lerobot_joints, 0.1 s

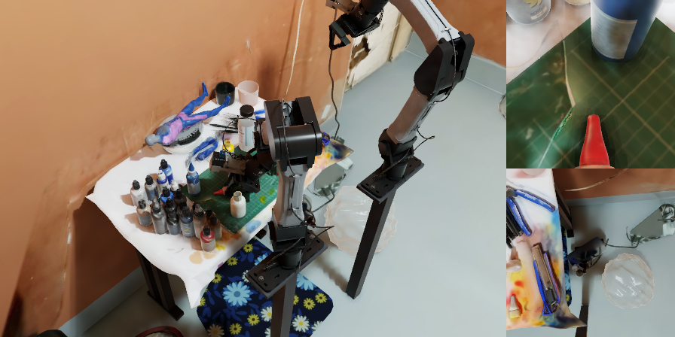R joints -13 77 97 -85 -6 -11, 269 -255 302, 44 0 -90, 0 -100 0, 92. L joints -32 92 37 -31 -42 -83, 260 179 22, 41 54 -74, 79 -61 -1, 21. Camera -404 688 1018, 50 -45 -74, -67 -74 0
{"right_j1.pos": -12.8, "right_j2.pos": 76.8, "right_j3.pos": 97.4, "right_j4.pos": -85.0, "right_j5.pos": -5.6, "right_j6.pos": -11.5, "right_grip.pos": 100, "left_j1.pos": -32.2, "left_j2.pos": 91.8, "left_j3.pos": 37.4, "left_j4.pos": -31.0, "left_j5.pos": -42.2, "left_j6.pos": -82.5, "left_grip.pos": 23}

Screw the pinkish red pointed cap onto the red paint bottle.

{"right_j1.pos": -12.8, "right_j2.pos": 76.8, "right_j3.pos": 97.4, "right_j4.pos": -85.0, "right_j5.pos": -5.6, "right_j6.pos": -11.5, "right_grip.pos": 100, "left_j1.pos": -32.6, "left_j2.pos": 90.0, "left_j3.pos": 39.0, "left_j4.pos": -32.9, "left_j5.pos": -42.0, "left_j6.pos": -82.4, "left_grip.pos": 10}
